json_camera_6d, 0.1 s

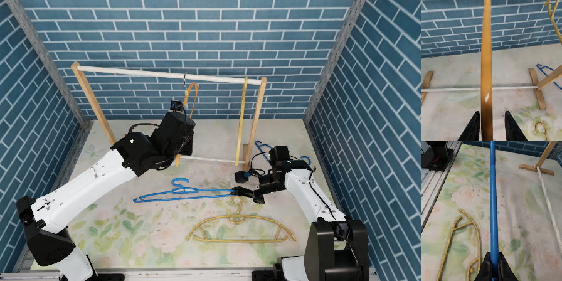R 77 170 775, -85 30 43, -4 -85 52, 7. L -92 -18 724, 11 -28 95, 99 10 -8, 28. Camera 881, 1 -65 -76
{"right": {"position": [0.077, 0.170, 0.775], "rotation": [-0.528, -0.429, -0.733, -0.038, -0.850, 0.525], "gripper": 0.007}, "left": {"position": [-0.092, -0.018, 0.724], "rotation": [0.070, -0.956, -0.286, 0.992, 0.098, -0.083], "gripper": 0.028}}

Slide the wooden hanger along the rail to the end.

{"right": {"position": [0.078, 0.171, 0.775], "rotation": [-0.527, -0.428, -0.734, -0.039, -0.851, 0.524], "gripper": 0.000}, "left": {"position": [-0.095, -0.021, 0.726], "rotation": [0.072, -0.956, -0.285, 0.992, 0.100, -0.082], "gripper": 0.023}}
